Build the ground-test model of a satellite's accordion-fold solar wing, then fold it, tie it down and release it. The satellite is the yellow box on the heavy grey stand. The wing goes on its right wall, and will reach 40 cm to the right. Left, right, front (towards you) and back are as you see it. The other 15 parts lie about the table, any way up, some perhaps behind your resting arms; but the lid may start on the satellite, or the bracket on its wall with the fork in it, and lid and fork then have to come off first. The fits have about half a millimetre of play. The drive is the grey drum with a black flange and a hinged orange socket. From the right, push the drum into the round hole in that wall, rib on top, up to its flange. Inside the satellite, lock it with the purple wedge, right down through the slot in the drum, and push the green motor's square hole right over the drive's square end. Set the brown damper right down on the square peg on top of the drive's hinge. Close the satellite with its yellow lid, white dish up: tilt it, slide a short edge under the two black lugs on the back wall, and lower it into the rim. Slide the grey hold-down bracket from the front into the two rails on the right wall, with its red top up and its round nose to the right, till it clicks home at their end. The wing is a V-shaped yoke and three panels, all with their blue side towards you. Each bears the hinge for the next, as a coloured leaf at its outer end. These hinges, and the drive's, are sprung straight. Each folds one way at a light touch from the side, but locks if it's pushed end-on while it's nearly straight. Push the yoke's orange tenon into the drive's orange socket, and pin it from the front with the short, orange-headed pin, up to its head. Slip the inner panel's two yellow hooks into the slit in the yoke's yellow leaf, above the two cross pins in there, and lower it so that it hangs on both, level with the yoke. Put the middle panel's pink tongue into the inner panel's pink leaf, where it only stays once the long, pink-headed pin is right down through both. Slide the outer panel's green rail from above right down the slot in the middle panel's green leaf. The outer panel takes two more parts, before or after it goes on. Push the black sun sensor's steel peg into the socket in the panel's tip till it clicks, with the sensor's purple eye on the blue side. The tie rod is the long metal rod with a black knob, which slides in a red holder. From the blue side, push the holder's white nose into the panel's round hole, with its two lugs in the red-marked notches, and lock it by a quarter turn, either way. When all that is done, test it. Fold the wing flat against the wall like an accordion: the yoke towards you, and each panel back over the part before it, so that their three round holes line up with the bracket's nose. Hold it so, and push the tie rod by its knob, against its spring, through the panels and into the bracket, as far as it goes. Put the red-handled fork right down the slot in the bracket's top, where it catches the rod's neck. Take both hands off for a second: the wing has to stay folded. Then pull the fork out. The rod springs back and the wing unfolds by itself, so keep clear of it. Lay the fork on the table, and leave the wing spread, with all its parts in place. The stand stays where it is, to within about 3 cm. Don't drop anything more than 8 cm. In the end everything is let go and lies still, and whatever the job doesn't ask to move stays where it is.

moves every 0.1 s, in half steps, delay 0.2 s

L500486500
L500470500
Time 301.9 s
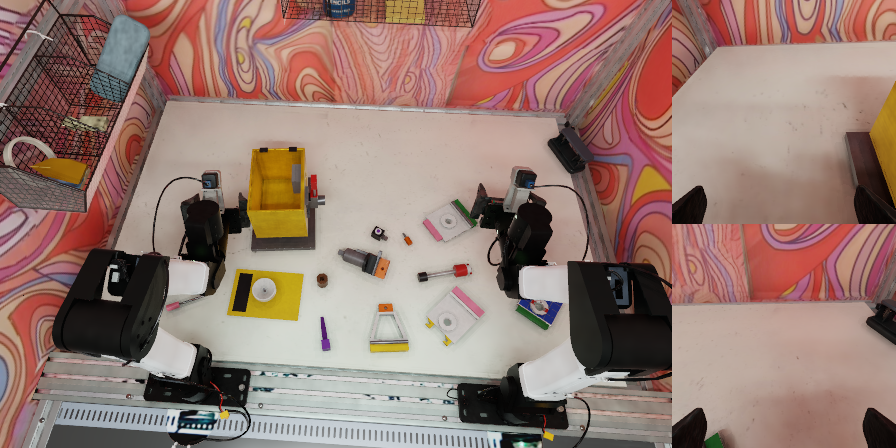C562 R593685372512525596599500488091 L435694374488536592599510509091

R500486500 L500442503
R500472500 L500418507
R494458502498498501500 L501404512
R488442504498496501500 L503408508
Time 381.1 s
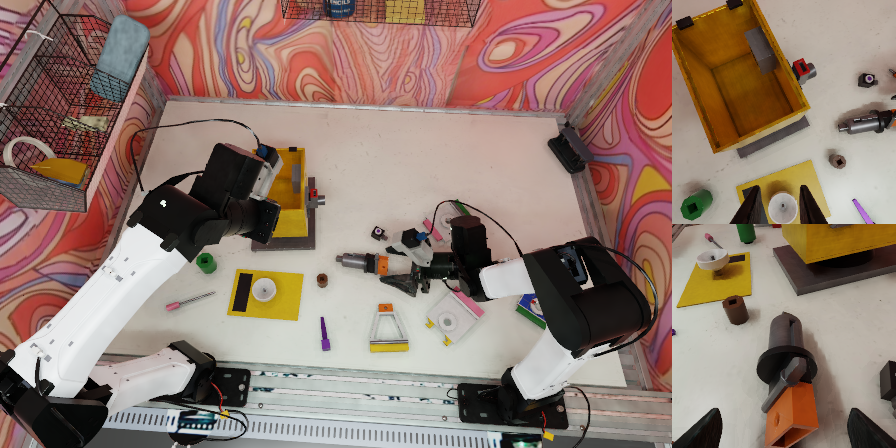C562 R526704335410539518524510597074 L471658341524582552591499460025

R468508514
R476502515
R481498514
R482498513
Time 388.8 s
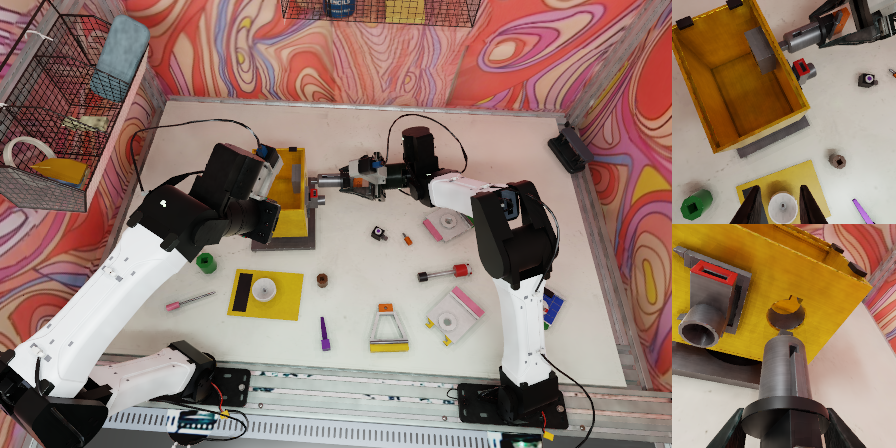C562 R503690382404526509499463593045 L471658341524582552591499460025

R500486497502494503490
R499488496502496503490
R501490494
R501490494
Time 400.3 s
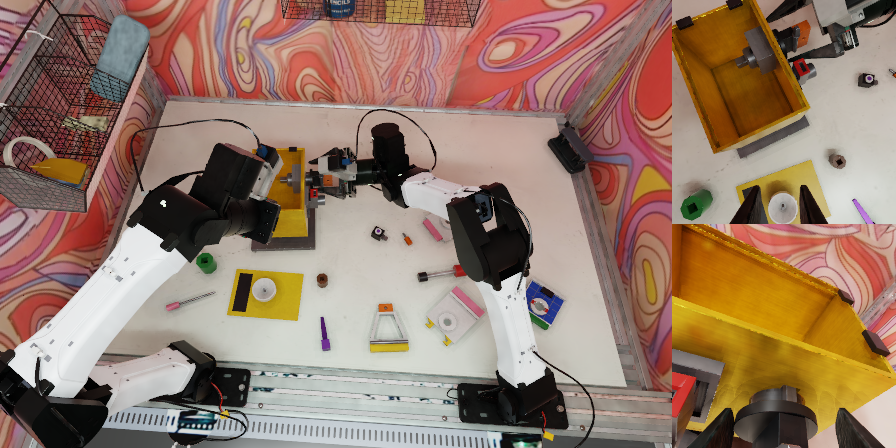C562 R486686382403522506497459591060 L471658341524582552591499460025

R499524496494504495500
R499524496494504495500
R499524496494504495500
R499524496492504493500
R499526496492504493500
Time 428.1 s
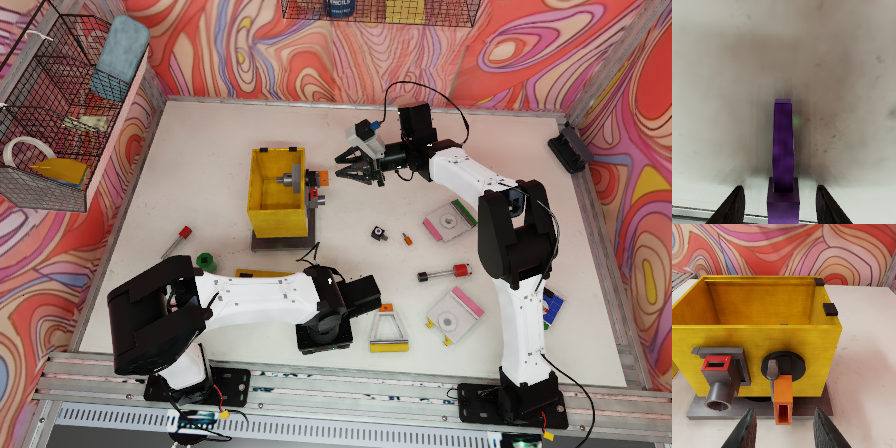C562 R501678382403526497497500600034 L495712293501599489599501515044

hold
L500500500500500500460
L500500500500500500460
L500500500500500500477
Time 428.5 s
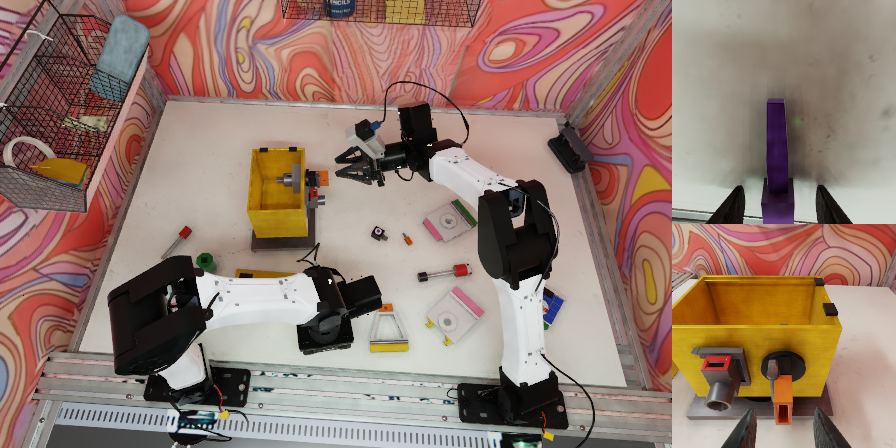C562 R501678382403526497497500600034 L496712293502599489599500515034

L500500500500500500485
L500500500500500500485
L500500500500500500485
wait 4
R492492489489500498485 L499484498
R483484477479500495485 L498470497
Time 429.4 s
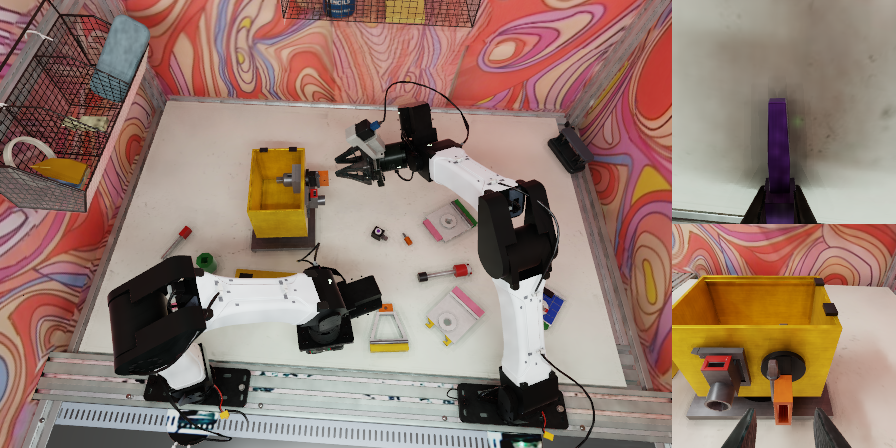C562 R501678382403526497497500600034 L496712293502599489599500515016

R476472463466500491492 L497444500503502500490
R474460455458500486500 L505418506508504494490
R472454449457500485500 L509396513515506487490
R475454446457500485500 L505388516520508483490
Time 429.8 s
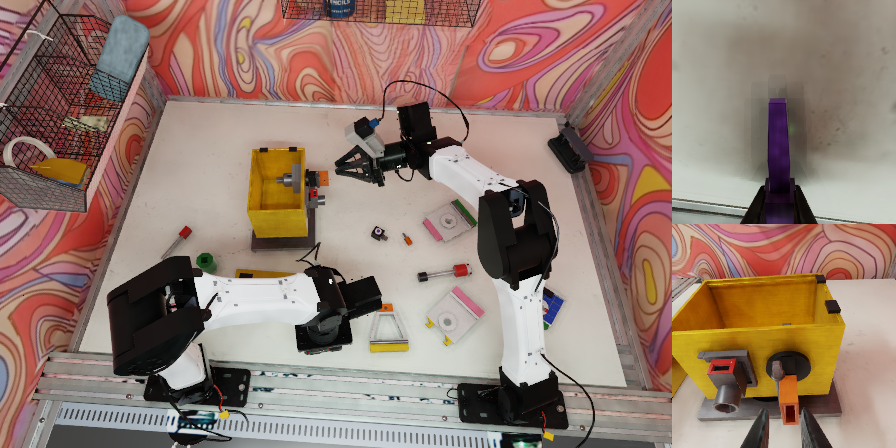C562 R500677380404528495498509600020 L495710292500599489599501515016

R484462447458502484500 L497392517521508485490
R488470449460504482500 L490396520524510485490
R489474448460504482500 L487396519527510485490
R488472447461504481500 L481394519528512484490
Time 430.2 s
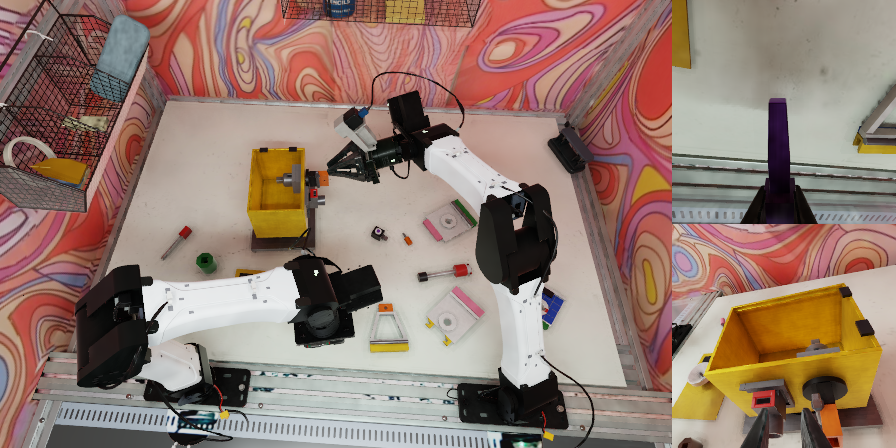C562 R497670374405531489497527596020 L498695293510599496599491512016

R491476457472502486500 L486418515523510488490
R492474456474502485500 L480418517525508487490
R494472452471502484500 L475416516525508487490
R492468446467502482500 L472400516529510481490
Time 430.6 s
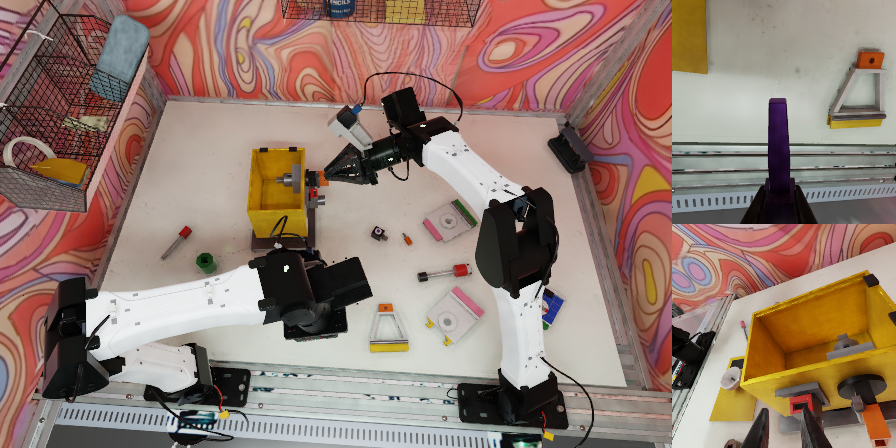C562 R495667368407534484500542591020 L496682295518598505598482507016

R493470453475502486500 L479414515524508482490
R495470449474502485500 L472416516525506484490
R498470447473502483500 L466420518525506487490
R499466441469502481500 L460406517530506483490
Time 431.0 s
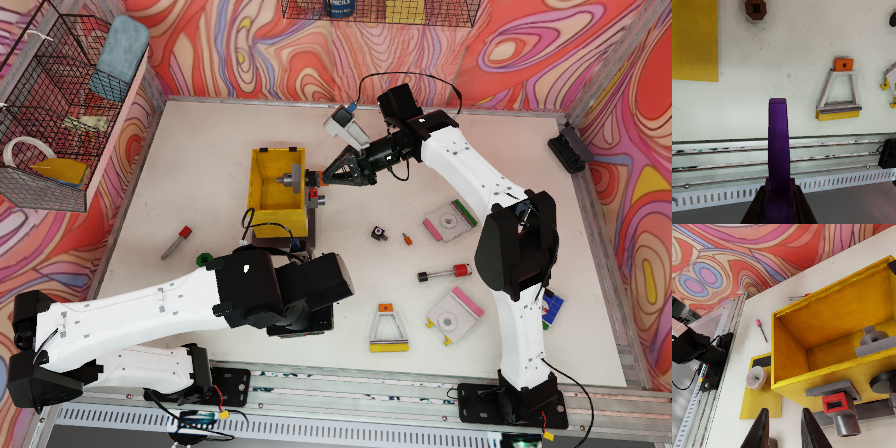C562 R494663363409537480502553585020 L492671295525596513597474502016

R498472450475502483500 L469420515525504484490
R499468441471502481500 L481434541528496487490
R501466434467502479500 L492448570530486490490
R503466436469502478500 L501454576530482490490
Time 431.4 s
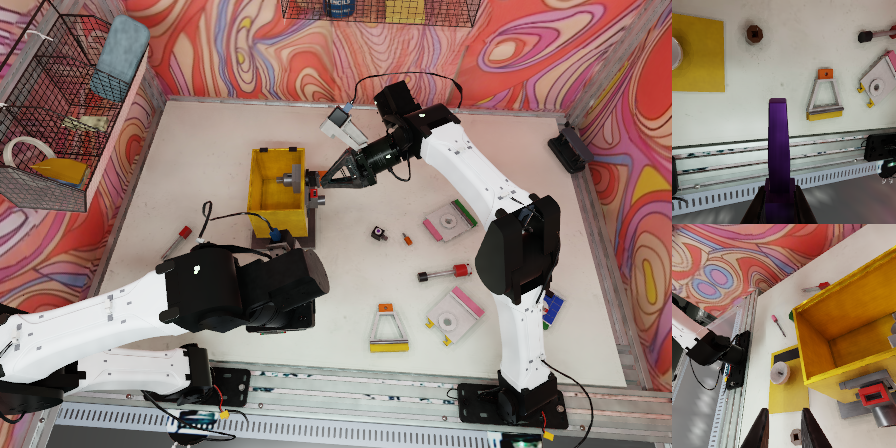C562 R494659357411539476506563578020 L488661296532592522595467498016

R505464432469502478500 L512462591531478492490
R506466431469502478500 L523470595531478492490
R507470432469502478500 L529476600530476493490
R506480448477502482500 L526474575526484491490
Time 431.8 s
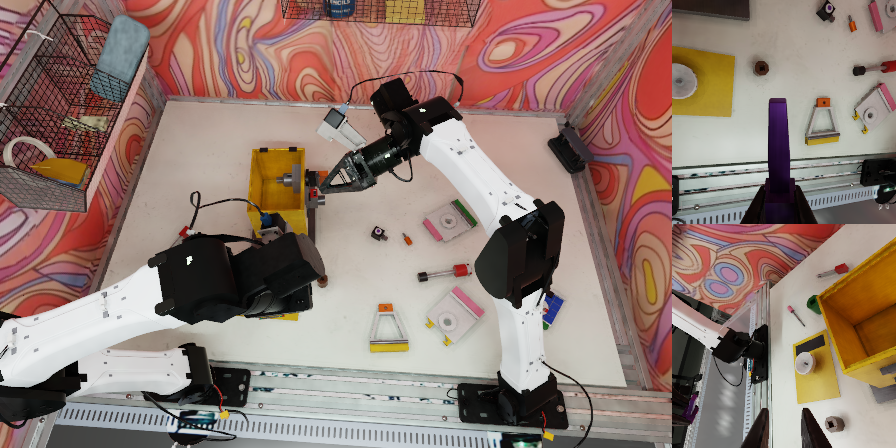C562 R494654350414542471511572569020 L487659305529590532595468503016

R504484452481502484500 L521470569523486491490
R504488455482502486500 L517468564522488489490
R501488454484500485500 L514470567521486492490
R500490456485500486500 L514470559521488492490
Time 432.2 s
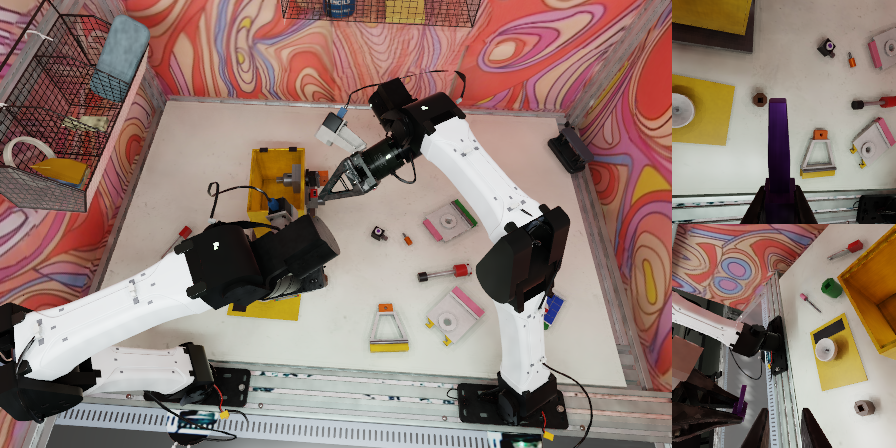C562 R495650344416543467516578561020 L490660315525588540594469509016

R499496466488500487500 L512468546518492491490
R497500472493500490500 L509468543518492491490
R494502475494500492500 L506468542518492491490
R489502476495500494500 L508470544517492493490
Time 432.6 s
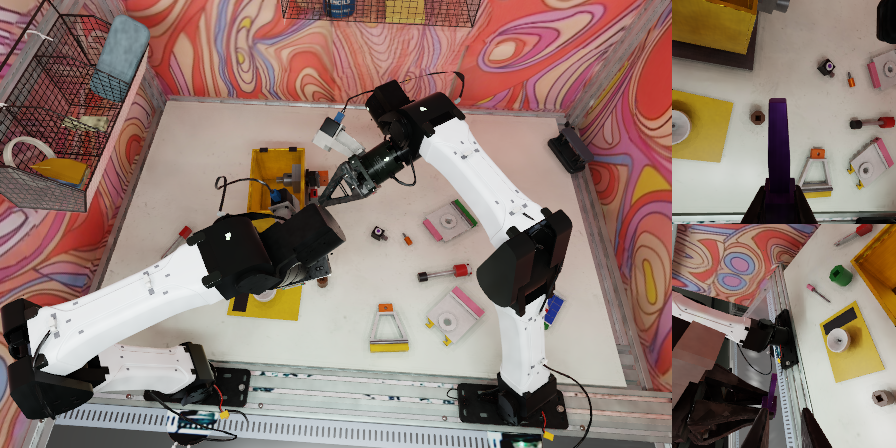C562 R494649340418544464519581556020 L491661320523587544594469513016

R487506475498500494500 L506472542517492493490
R486512478498500494500 L506472542515494494490
R487512482498500494500 L507470540515494494490
R491510487 L505470534515494494490
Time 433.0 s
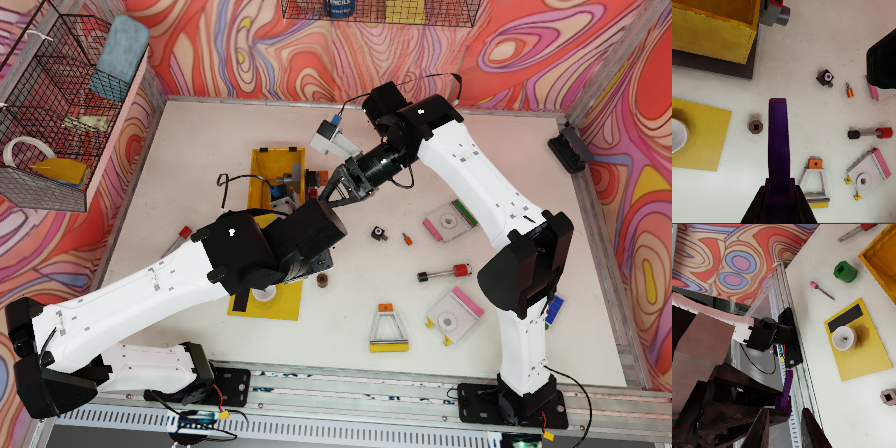C562 R493649338418545463520581554020 L491661323522586547593468515016

R494508489 L504468529515496494490
R497510490 L505466526514498492490
R497510490 L505468524514498492490
R498510487 L505468524514498492490
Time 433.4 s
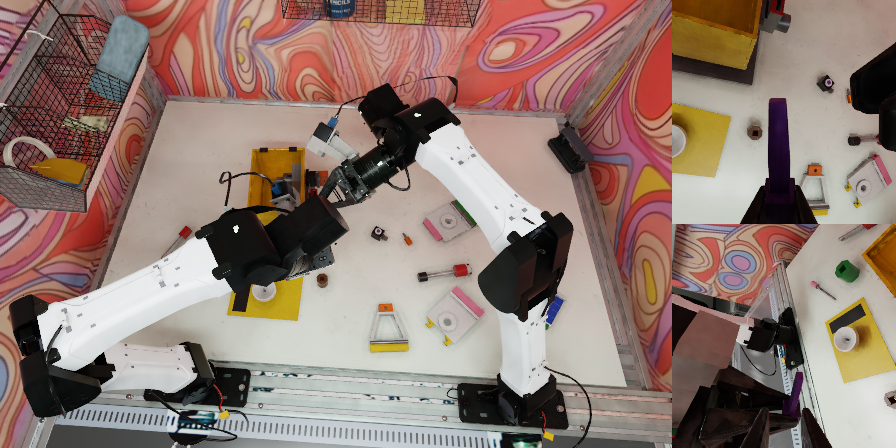C562 R492649338418545463520582554020 L491662325521585548593468516016

R498508487 L504468522512498493490
R498508487 L504468522512498493490
R499506488 L504468522512498493490
R499506488 L501468522512498493490
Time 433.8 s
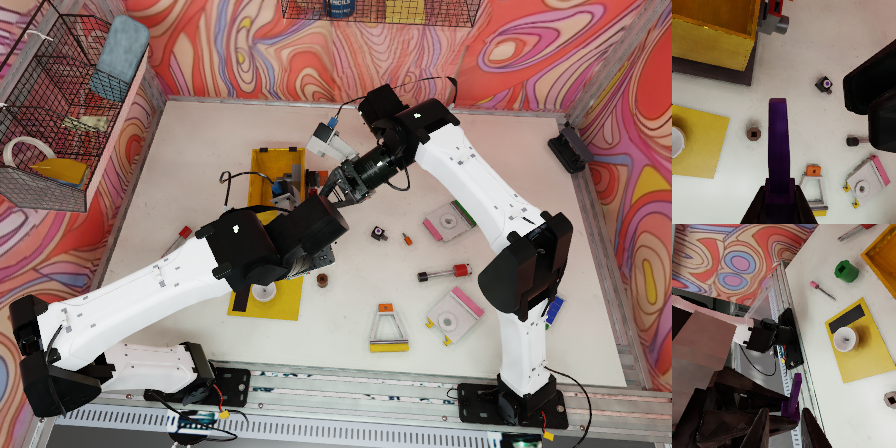C562 R492649338418545463520582554020 L491662325521585548593468516016

R499508488 L501468522512498493490
R499506488 L503468520512498493490
R499506488 L503468520512498493490
R499506488 L503470520512498493490
R499508488 L503468520512498493490
R499506488 L503468520512498493490
R499506488 L503468520512498493490
R500506490 L503468520512498493490
R500506490 L503468520512498493490
R500504490 L503472520511498494490
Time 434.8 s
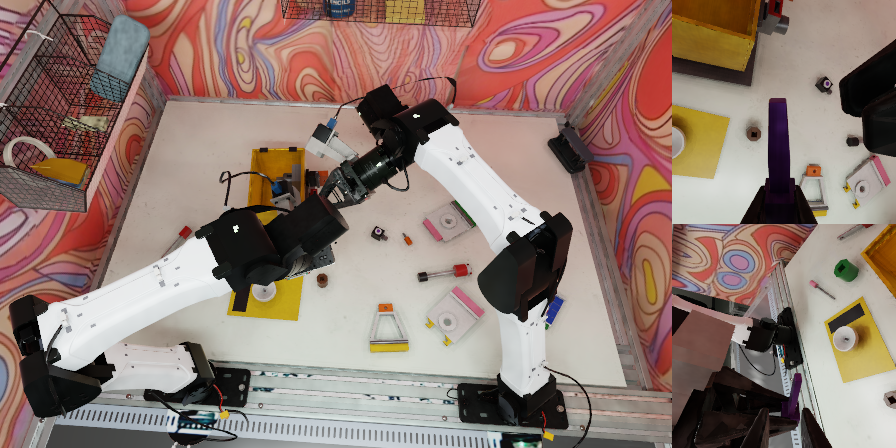C562 R492650337419545463521581554020 L491661325521585548593468516016

R500504490 L501478514509498496490
R500504490 L500488507505498496490
R500504490 L500492503
R500504490 L500492503
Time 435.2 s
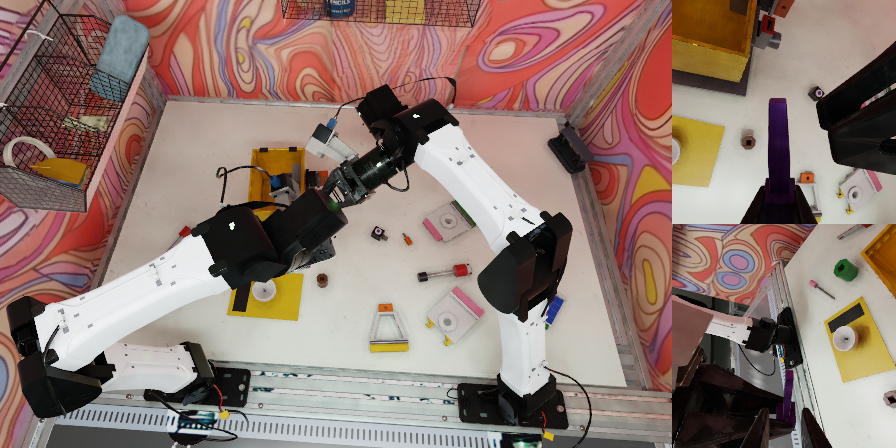C562 R492650337419545463521581554020 L492659327522583552593466515016

R500504490 L500492503
R498504491 L500494503
R501502494 L500494503
L501494502
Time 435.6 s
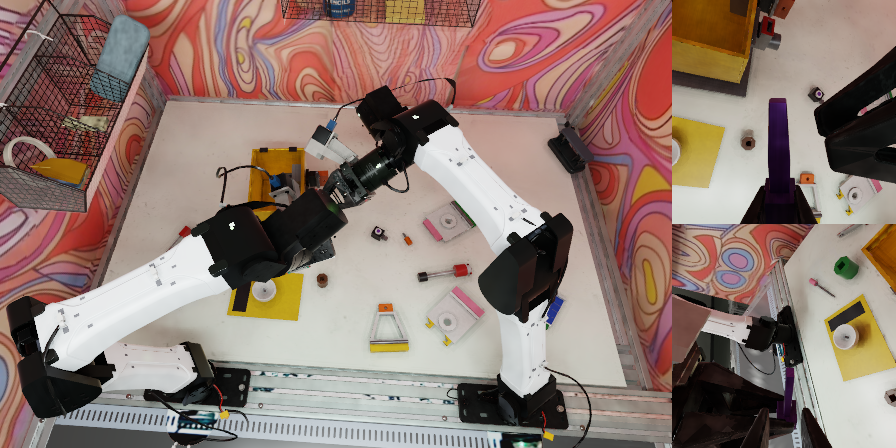C562 R492650337419546463522581554020 L492659327522583552593466515016

L500494500
L498494501
L498494501
L500494500
L500494500
L498494501
L500494500
L500494500
L500494500
L500494500
L500494500
L500494500
L500494500
L500494500
L500496500
hold
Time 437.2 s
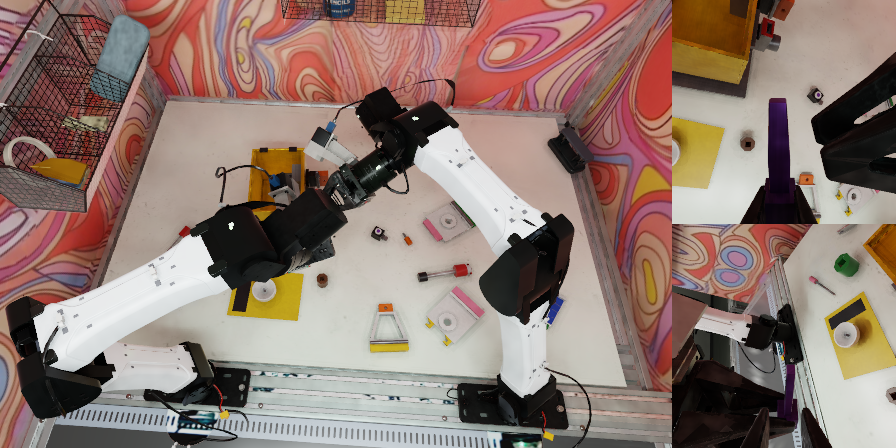C562 R492650336420546463522581554020 L492658328522582552592465515016

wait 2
R490504497
R482510496497500502500
R477512492
R474510492
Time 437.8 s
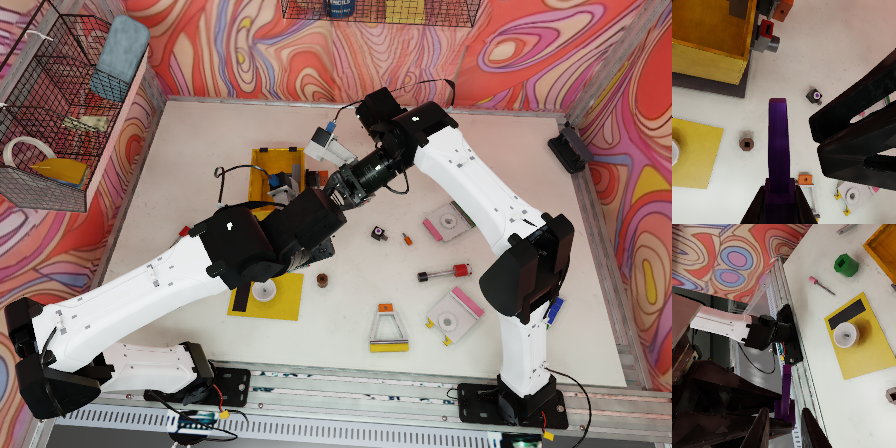C562 R491651336419546463522581554020 L492658328523582553592465515016

R477504492
R480500493
R481500494
R484500495
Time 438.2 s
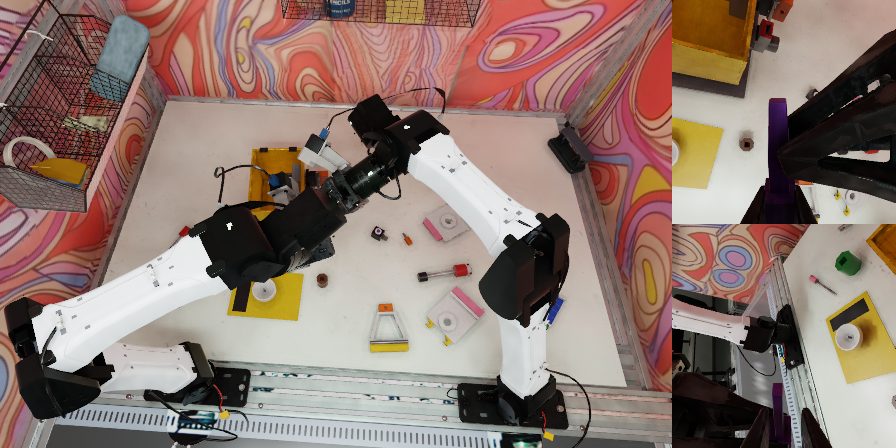C562 R489653335420546462522582552020 L492658328523582553592464515016

R484500495
R485504493
R489502496
R490500497
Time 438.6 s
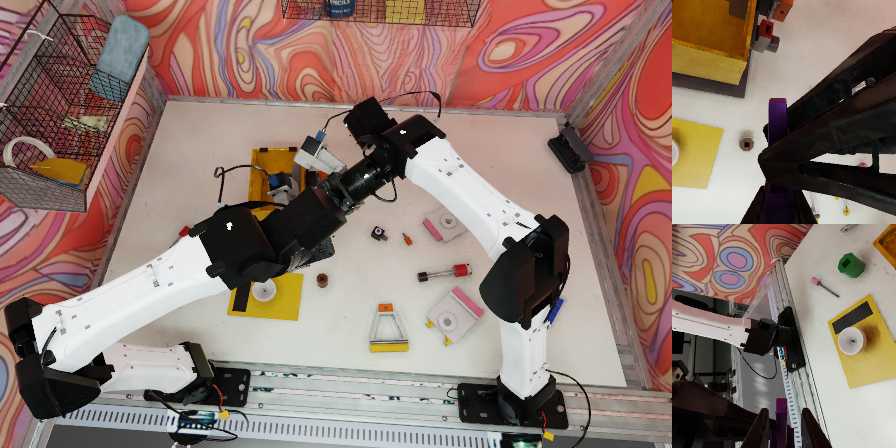C562 R487654334419545462522582552020 L492658328523582553592464515016

R493498500
R494498499
R496498498
R496498498
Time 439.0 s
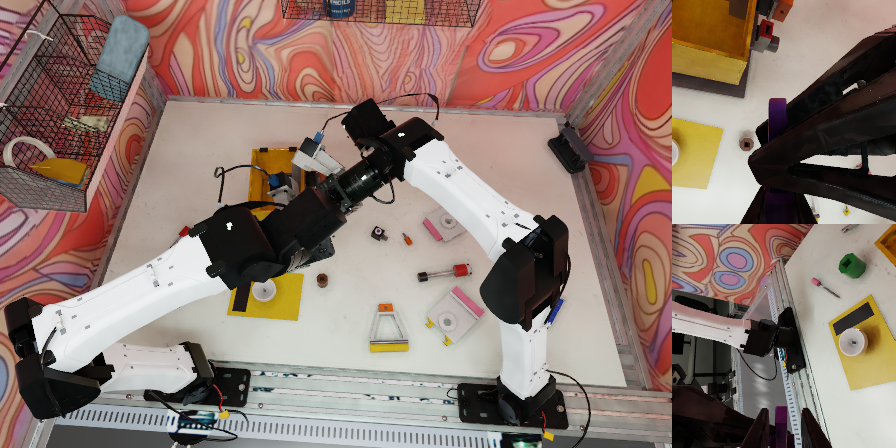C562 R486654334419545463522582552020 L492658328523582553592464515016

R496498498
R496498498
R496498498
R496498498
R496498498
R496498498
R496498498
R496498498
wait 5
R498498501500500500481
R500498500500500500481
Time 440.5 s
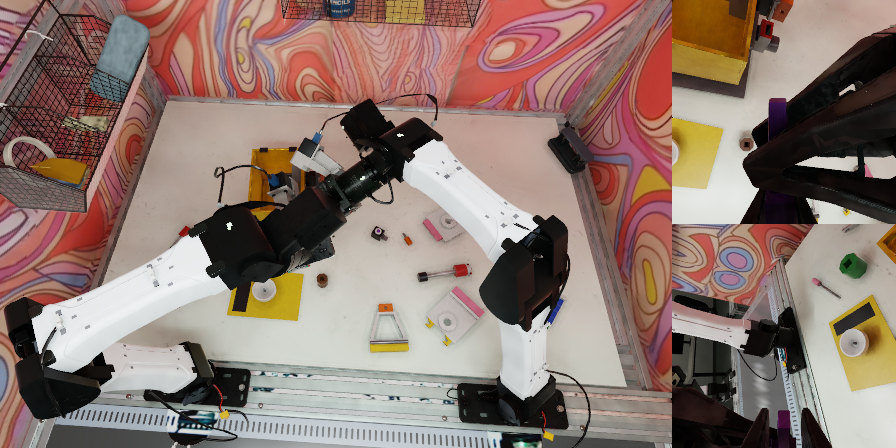C562 R486654334419545462522582552020 L492658328523582553592464515016

R500498500500500500494
hold
hold
hold
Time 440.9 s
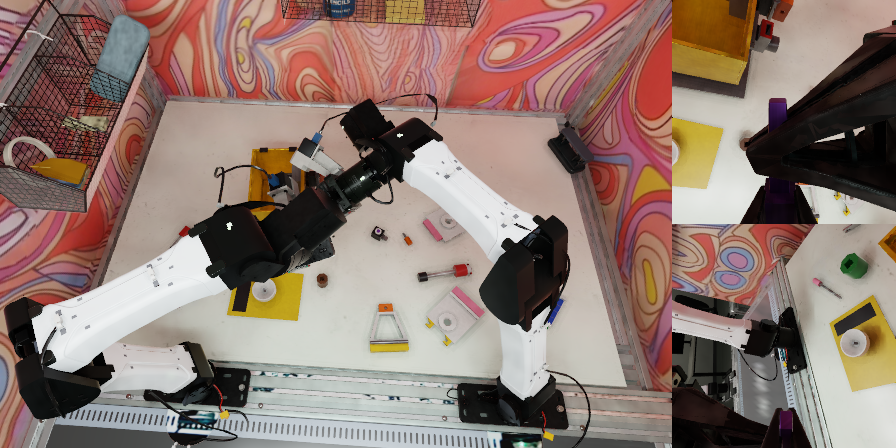C562 R485654333419545462521582552004 L492658328523582553592464515016

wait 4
L500500500500500500524
L500500500500500500524
L500500500500500500520
hold
hold
hold
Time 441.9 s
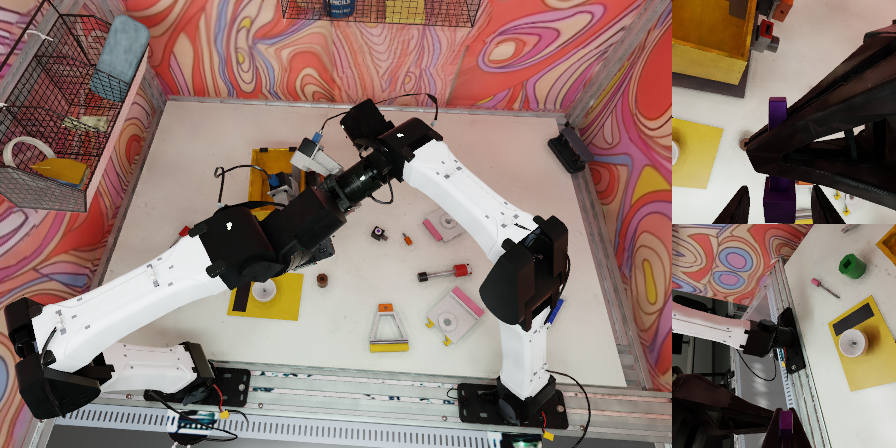C562 R485654334419546463522582553004 L492658328523582553592464515039

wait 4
R513522518499504496497
R527542533497508490497
R527544533497508490497
R537566540495510486497
R544586542491510482497
R550606545489512478497
